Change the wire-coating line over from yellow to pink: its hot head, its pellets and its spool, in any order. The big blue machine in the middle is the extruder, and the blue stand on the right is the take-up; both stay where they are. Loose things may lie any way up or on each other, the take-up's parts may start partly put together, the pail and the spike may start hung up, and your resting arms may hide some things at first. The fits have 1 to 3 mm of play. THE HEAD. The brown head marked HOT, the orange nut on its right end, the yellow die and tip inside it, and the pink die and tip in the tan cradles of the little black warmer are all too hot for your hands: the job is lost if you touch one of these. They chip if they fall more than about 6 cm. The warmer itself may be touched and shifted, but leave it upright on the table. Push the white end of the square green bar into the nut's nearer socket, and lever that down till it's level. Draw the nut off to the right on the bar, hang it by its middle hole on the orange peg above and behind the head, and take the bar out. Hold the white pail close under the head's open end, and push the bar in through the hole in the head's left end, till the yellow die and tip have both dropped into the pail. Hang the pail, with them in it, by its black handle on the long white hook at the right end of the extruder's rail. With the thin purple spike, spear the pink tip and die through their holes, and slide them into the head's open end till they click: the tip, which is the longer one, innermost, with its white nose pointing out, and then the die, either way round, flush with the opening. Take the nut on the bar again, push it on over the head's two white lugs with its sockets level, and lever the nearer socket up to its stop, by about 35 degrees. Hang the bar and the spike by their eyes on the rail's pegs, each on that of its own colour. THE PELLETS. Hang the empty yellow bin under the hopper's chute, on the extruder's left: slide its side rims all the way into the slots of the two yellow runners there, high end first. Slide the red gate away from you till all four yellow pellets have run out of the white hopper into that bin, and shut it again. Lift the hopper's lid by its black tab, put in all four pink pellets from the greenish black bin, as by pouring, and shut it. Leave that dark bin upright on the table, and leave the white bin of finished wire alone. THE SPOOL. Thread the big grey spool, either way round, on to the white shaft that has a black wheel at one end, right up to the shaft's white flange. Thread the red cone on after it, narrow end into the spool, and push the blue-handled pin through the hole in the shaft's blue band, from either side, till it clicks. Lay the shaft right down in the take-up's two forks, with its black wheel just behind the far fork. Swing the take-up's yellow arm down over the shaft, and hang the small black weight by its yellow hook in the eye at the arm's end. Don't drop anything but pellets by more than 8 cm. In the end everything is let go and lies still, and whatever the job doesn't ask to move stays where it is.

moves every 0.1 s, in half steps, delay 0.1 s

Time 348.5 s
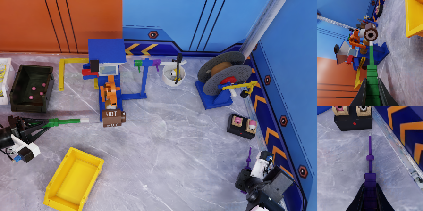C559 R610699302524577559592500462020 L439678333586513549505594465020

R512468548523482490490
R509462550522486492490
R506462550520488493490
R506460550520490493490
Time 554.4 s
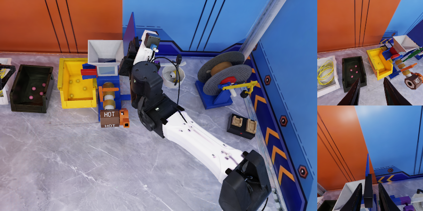C559 R504623374489501599596526510031 L417637355536548580593477472044

R498506501
R498504501
R498504501
hold
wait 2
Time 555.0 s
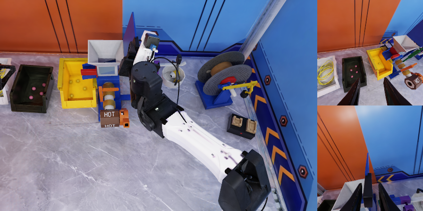C559 R504624374489502599596525510031 L417637355536548580593477472044

hold
R499498480 L508524501501498502493
R499498462 L515548503504496505493
R501494446 L520570501505492506495
R502468432504498505500 L521572503509490508500
R539442435511500509500 L512556508519484513500
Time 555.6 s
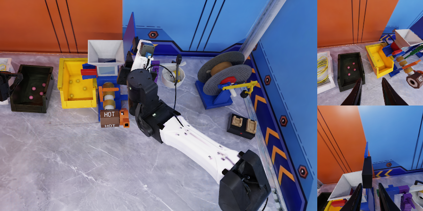C559 R502632369488508599597521510031 L421650354536551578593475473037

R573434444512502511500 L502548511524480516500
R592442457512504511500 L498546513526476517500
R596446467510504512500 L493548517524476516500
R591450471510500512500 L492550518523474517500
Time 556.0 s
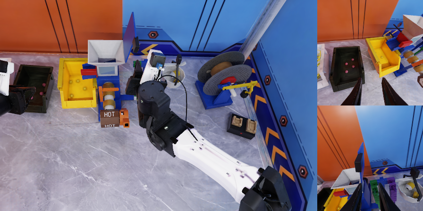C559 R514629362491507599597521508031 L425663353529550582596481477037

R584454469509496511500 L489554518523474517500
R558456476511496509500 L486534517519478513500
R530460482509494508500 L484542519519476513500
R505468488508494506500 L483542517522476513500
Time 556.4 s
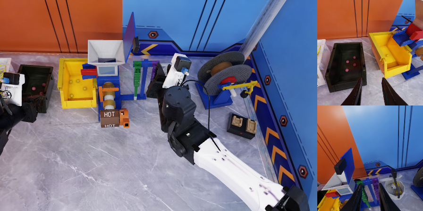C559 R525627359492505600597523507031 L426673354519546587598489484037

R499474490507494505500 L489552512520476514500
R502472490507496505500 L487538509516480510500
R503470492508496506500 L484518512519480510500
R503470492508496506500 L482508513521480509500
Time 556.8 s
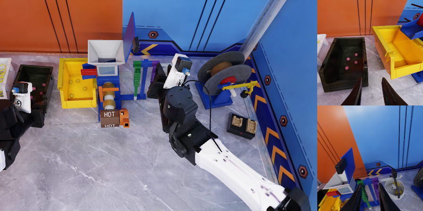C559 R524627359490505599597523508031 L426680355513543589599493489037

R503472492507498508500 L487514509518482508500
R505474493505500506500 L488520505512484508500
R503480497504500505500 L487516503511484506500
R503488500 L489512502511486506500
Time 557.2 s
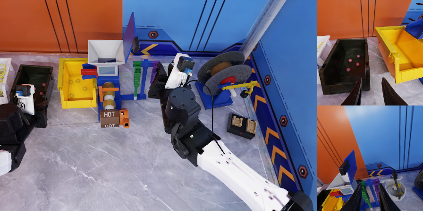C559 R525624358489503599596524510031 L426683356508539592600496493037

R501494502 L489516502510486505500
R501494502 L489520499510486505500
R498494501 L489516496507486505500
R498494501 L489510496507488505500
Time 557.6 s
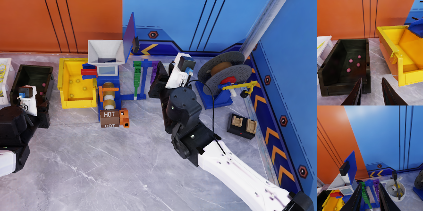C559 R525624358489503599596525510031 L426686357505537593600498495037

R498494501 L489502496505490503500
R498494501 L488502495505492503500
R500494500 L489506494504492502500
R498494501 L489508494503492503500
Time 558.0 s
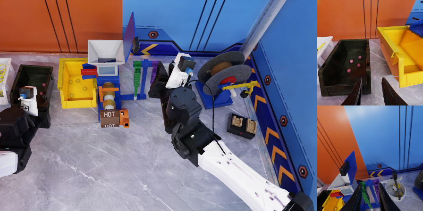C559 R525624358489503599596525510031 L426686357503535594600499497037

R498494501 L490508495501494502500
R500496500 L495504497
hold
hold
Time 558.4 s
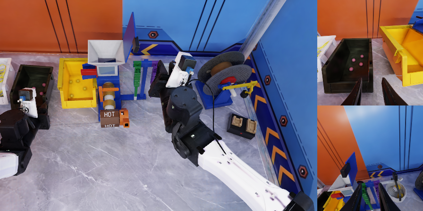C559 R525623358489502599596525510031 L425686357501534594600500499037

hold
R500504500
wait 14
L497508515
L495514528500500497500
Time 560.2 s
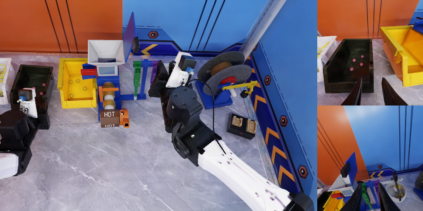C559 R525623358489502599596525510031 L425687357500535594600500500037

L494514539503500497500
L494492539510500496500
L496476538514500498500
L498470534514500498500
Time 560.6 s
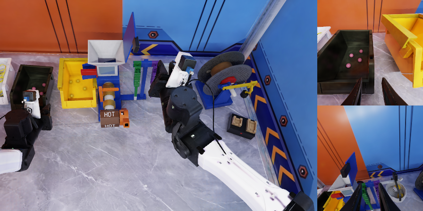C559 R525623358489502599596525510031 L425694359501539592600499500037

L499476535513500500500
L499480533510500499500
L498484531510500499500
L497488527507500499500
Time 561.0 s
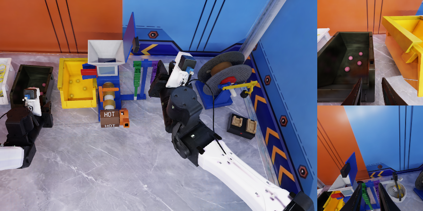C559 R525623358489502599596525510031 L425694362501537593600499500037

L497490524507500499500
L497490518
L496490514
L495490512
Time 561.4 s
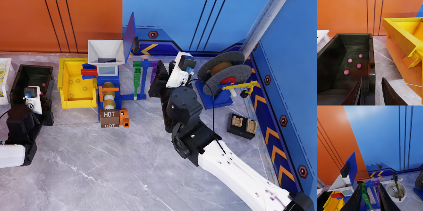C559 R525623358489502599596525510031 L425694364501536593600498500037

L496490511
L499490511
L501490507
L500492506
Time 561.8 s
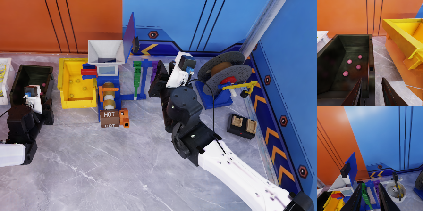C559 R525623358489502599596525510031 L425693365501535594600498499037

L500496503
hold
hold
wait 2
L498498501500500500464
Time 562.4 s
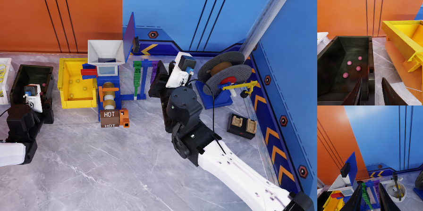C559 R525623358489502599596525510031 L425693365502535594600498499037

L499498498500500500464
L499500498500500500485
L500502497500500500490
L500502497500500500490
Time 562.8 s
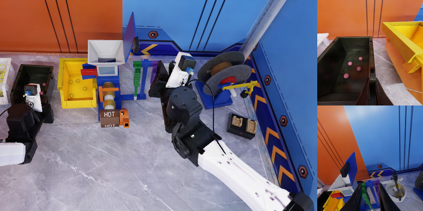C559 R525623358489502599596525510031 L425693365501534594600498499011

L500502497500500500490
hold
hold
L500502497
L500502497
L500504497
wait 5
